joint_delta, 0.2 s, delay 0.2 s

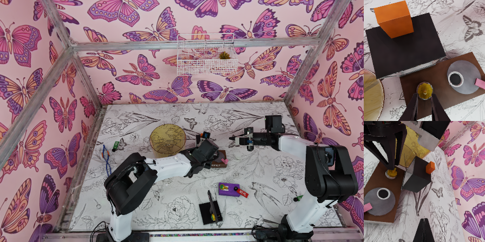R joints 0 102 57 -6 -61 -91, 389 -157 141, 31 87 -38, 76 1 64, 0. L joints -51 109 67 -11 -20 -24, 341 -23 80, 63 -22 -75, -34 -94 -1, 18. Camera -117 66 887, 64 0 -77, -2 -100 -2

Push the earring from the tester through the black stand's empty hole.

R500500500500500500501 L507525508520505501501
